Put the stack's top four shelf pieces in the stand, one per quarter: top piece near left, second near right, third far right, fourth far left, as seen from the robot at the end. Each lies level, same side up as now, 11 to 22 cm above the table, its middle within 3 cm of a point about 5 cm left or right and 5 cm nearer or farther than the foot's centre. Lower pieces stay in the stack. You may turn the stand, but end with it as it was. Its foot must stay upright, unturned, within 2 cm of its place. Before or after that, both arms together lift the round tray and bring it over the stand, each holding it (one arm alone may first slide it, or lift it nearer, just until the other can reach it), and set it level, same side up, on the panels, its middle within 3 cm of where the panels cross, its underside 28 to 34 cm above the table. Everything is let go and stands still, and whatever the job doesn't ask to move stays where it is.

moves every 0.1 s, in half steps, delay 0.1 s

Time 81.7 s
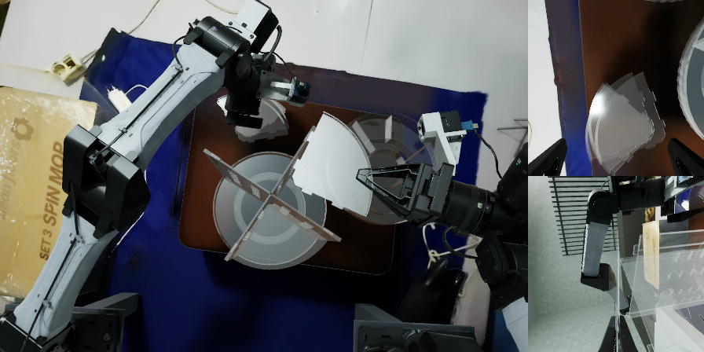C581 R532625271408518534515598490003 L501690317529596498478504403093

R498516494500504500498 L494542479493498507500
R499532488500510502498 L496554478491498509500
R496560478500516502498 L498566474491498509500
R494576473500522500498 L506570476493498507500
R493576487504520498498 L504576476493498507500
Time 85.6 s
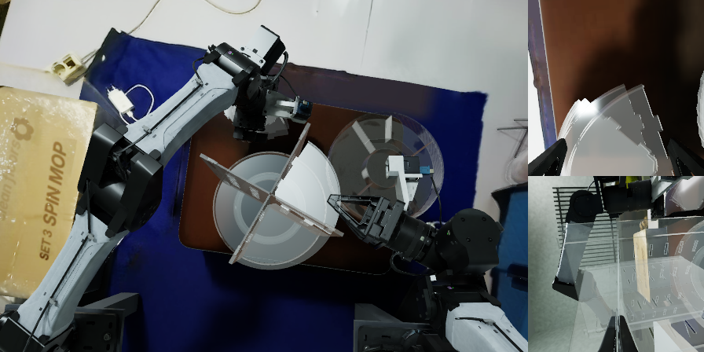C581 R527651265412516546512599489003 L503705314526596495479500402093

L498502498
L498502498
L498502498
R500502498500500500524 L496502498500500502481
R500502498500498500524 L498502498500500502481
R500500498500498500516 L496504496500500502490
L496504496500500502494
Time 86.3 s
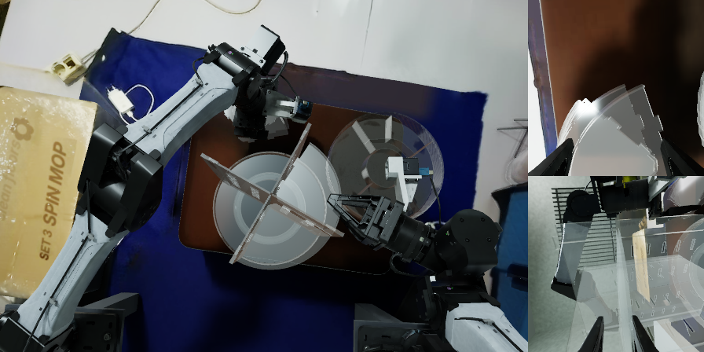C581 R527651265413517546512598488026 L503705314526596495479500402080

R500496500 L496504496500500502494
R500494500 L496504496498500502494
R500494500502498500540 L496502496498500502504
R500494500502498500540 L496502496
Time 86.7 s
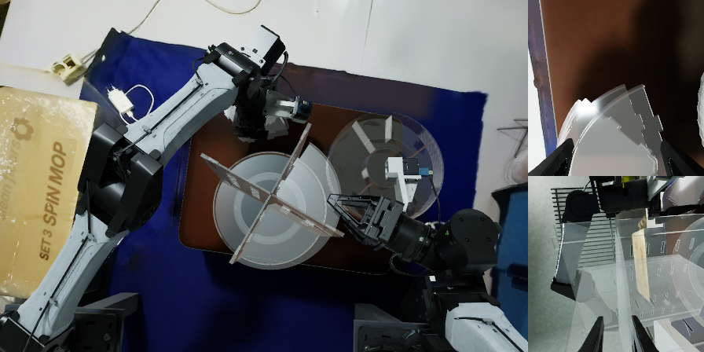C581 R527652265413517546512598487036 L503705314526596495479500402080

R500494500504498500534 L498502496
R500494502504498500514 L498502496
R500494502504498500507 L498502496
R500492502 L496502496
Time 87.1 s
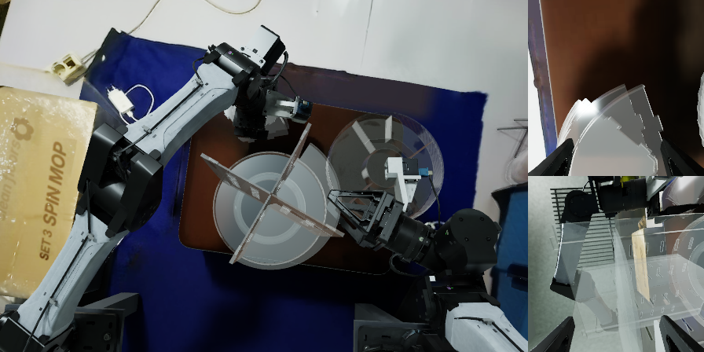C581 R527652265413517545512598487079 L503705314526596495479500402080

R500490502 L496502496
R500490502 L496502496
R500490502 L494474496
R500490502 L492442495
R500490502 L490422495
R500490502 L480394494
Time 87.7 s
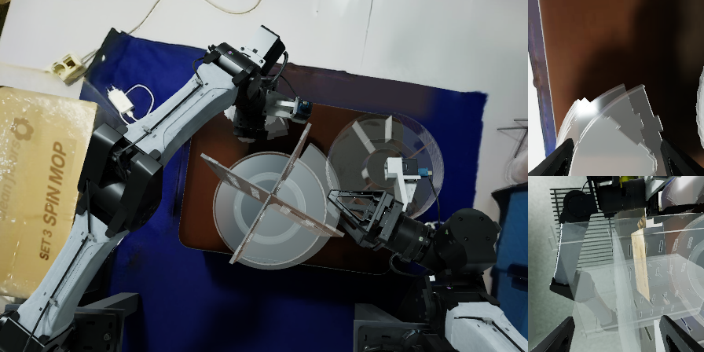C581 R527652265413517545512598486079 L502705313525597494479499402080

R500490500 L478368502
R500490502 L481360511506500494500
R509492507504504500500 L463368511505502492500
R523492514504510500500 L439390509501502492500
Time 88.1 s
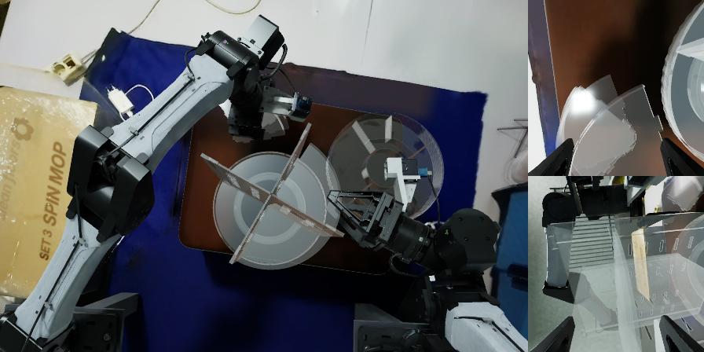C581 R527652265412517545512598487079 L500693311524597492479497402080

R527492514504512500500 L427412506497504492500
R540492521504518500500 L419420506493504491500
R548494524502520500500 L425420506493508487500
R556496527502524500500 L428418502491508485500
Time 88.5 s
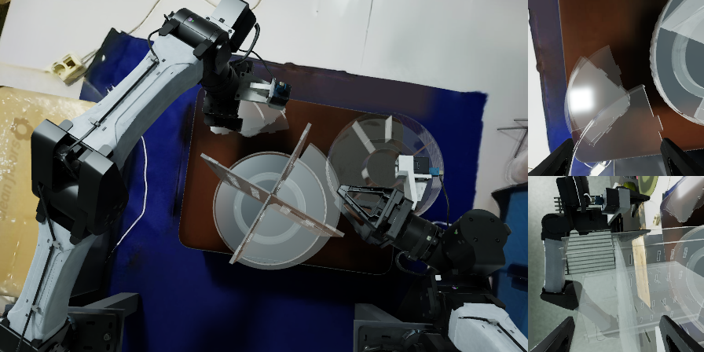C581 R531651268416517551511598487079 L489685313524596490480495402080

R554496522500522500500 L426414494491510485500
R549496520500520500500 L423410488491510485500
R547494518500520500500 L421410482491510485500
R533496513500514500500 L443422481493510487500
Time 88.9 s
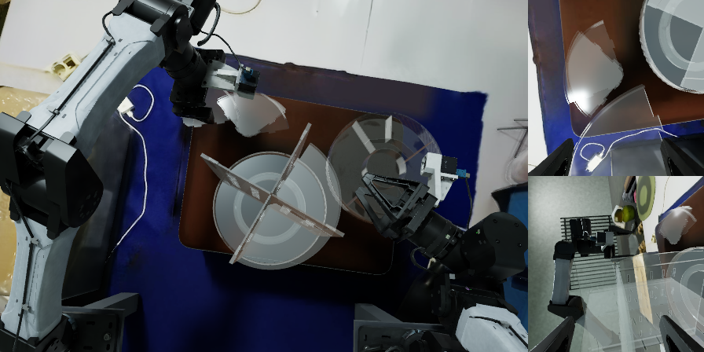C581 R540651272423516562510599486079 L477678314527595485478491403080

R521486508498510500472 L446422474495510486500
R514476503498506498472 L447420466495510486500
R514468503496506498485 L439410461495510484500
R513474507496506498500 L450416474497508486500
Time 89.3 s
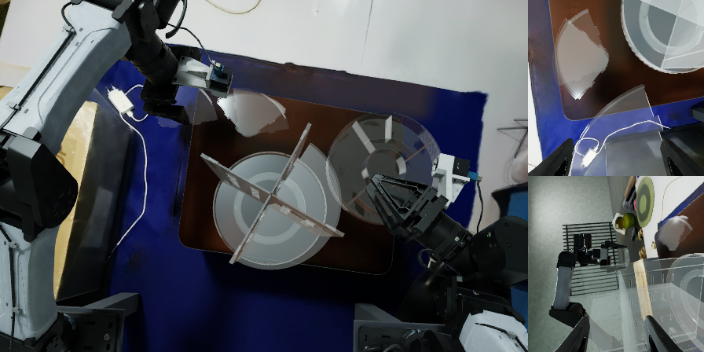C581 R543648272426516565510599487051 L467672311529593480475487404080

R508454497490504499500 L452406450501508482500
R503428488484504499500 L452398418500510480500
R500390480484504497500 L465382387506512476500
R498382476478504496500 L481368386516512473500
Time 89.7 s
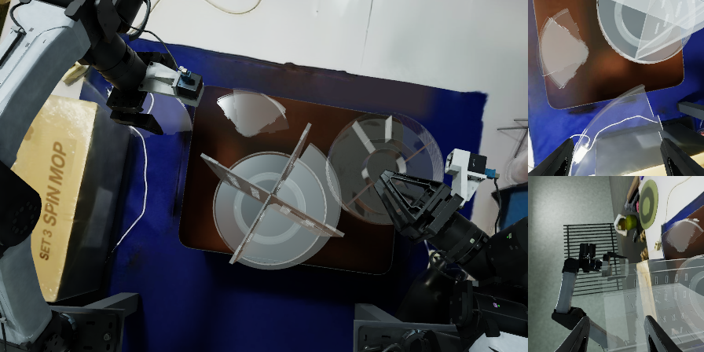C581 R543636272427516566511599489051 L458663303532591476472485405080

R487414465466500497500 L493376381520512472500
R477440460462494499500 L503388382520512472500
R465476455466486499500 L506408398516510473500
R461496457472482498500 L509422412514510477500
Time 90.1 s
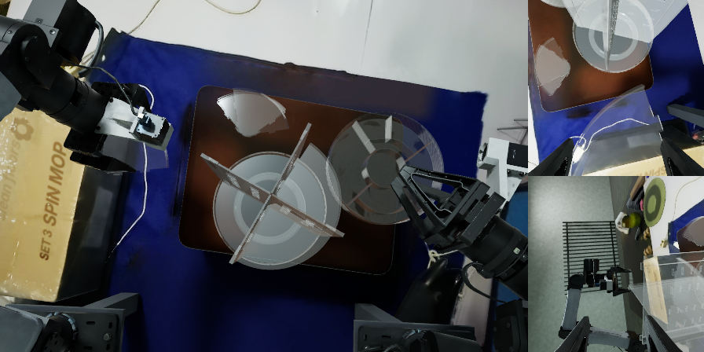C581 R541616268425520564514598486051 L454646283540590481467495406080

R457504458480478496500 L513432419512510479500
R467502467488482497500 L511448435507508483500
R464500469494480498500 L516448431505508482500
R460502469498478498500 L520446425505508484500
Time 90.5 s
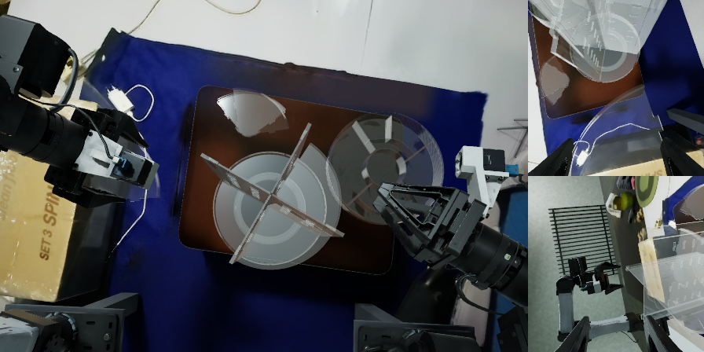C581 R535616262420526553517596479051 L454638273545588486464503407080

R451500466500472498500 L523440412505508484500
R462498473500476500500 L518446425503506486500
R464500473500476500500 L532450430501504488500
R460500471502474500500 L546460431497502490500
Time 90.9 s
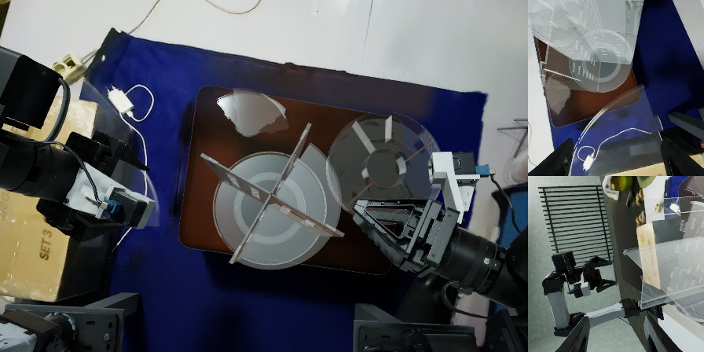C581 R528617258414527543521596481051 L457631263548587488459510409080

R451502466502468500500 L560462425497504492500
R462500473502476500500 L545466443499500490500
R464500475504476500500 L550468458501496492500
R460500473504474500500 L561474467500496494500
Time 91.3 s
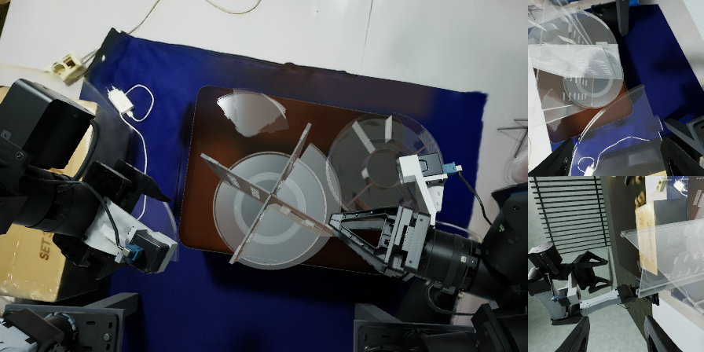C581 R521619254409528530524596482051 L465627253548586485455509411080

R452500468506470500500 L577474464
R462500475504476500500 L564474477502496496500
R462498475506476500500 L565472489504492496500
R456498472506472502500 L573474492504494496500
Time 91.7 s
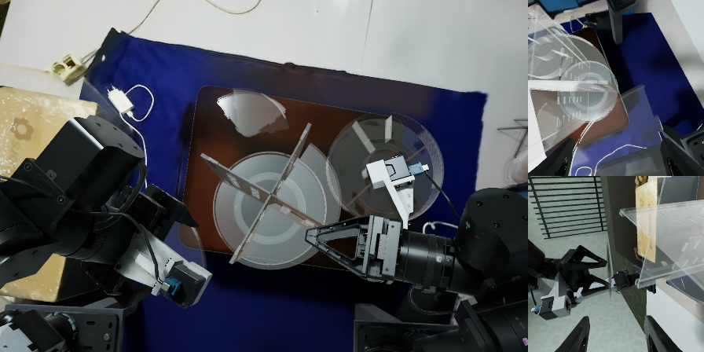C581 R515621249406529517527595486051 L475626245547586481452507412080

R450500470506468502500 L581474488504496496500
R456498474506472502500 L585474491504496494500
R464492479508478503500 L578476498506492494500
R477486486508484503500 L558476505506492494500
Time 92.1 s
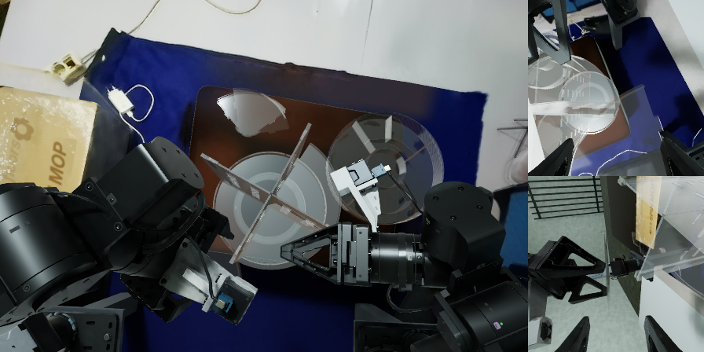C581 R508623245405530503529595489051 L487626241545587481451506413080

R487482493508490505500 L550478508507492493500
R494482500508496505500 L545476510505492492500
R496482500506496504500 L546478508505494490500
R496482498504496504500 L544478505505496490500
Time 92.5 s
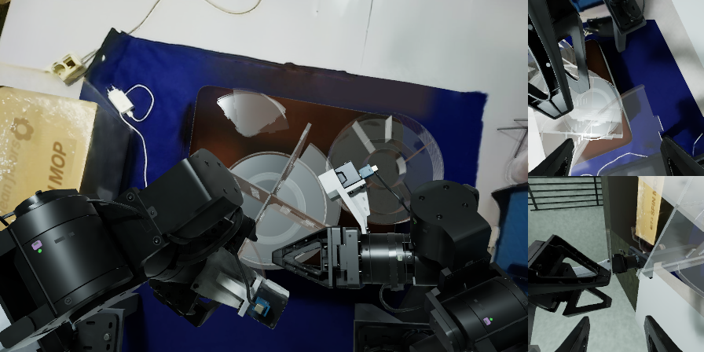C581 R506624244404530499530595492051 L494625241544588482453506412080

R496484498504496502500 L536478507505498490500
R496484498 L531476509505498490500
R496484498 L529474508507498491500
R496484498 L530476506507498491500
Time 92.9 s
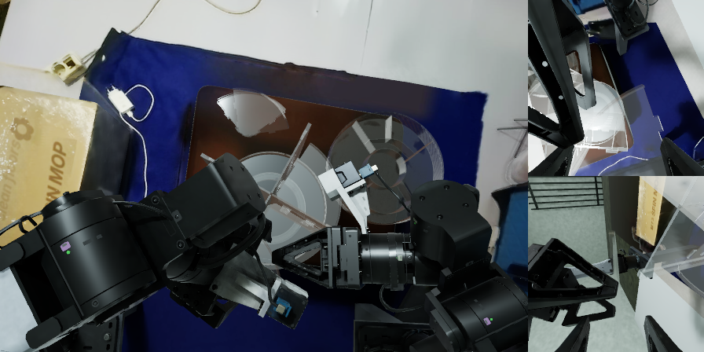C581 R506623244404529499529595493051 L498626241544588482453506412080

R496486498 L532476505507498491500
R498488498 L530478506505498490500
R498496498 L525478508505498490500
R500498498 L519478510505498490500
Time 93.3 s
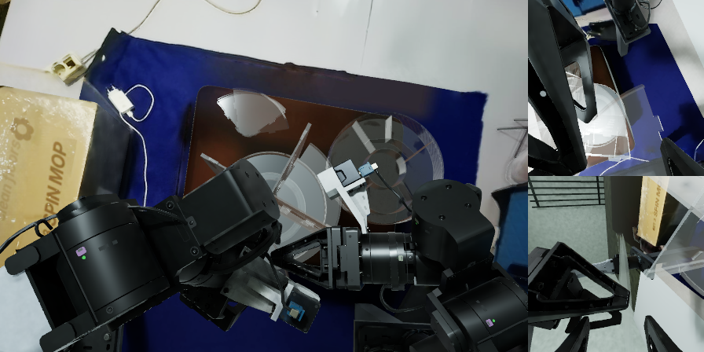C581 R505622244404529499529596495051 L500625240544588482453506412080

L515476509505498490500
L513476509505500490500
L513476507505500490500
L513478507505500490500
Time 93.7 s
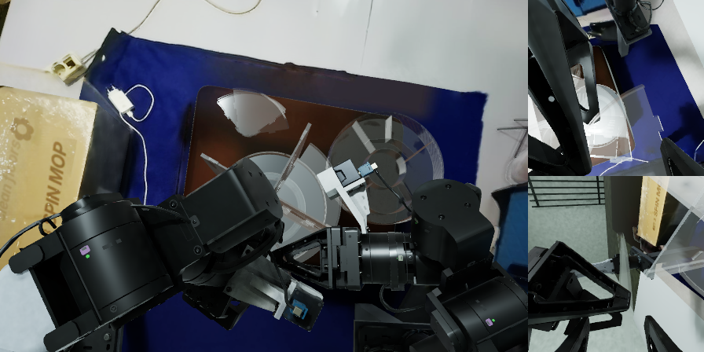C581 R505622244404529499529596495051 L501625240544588483454506412080

L511478507505500492500
L511478507505500490500
L511478507505500490500
L511480507505500492500
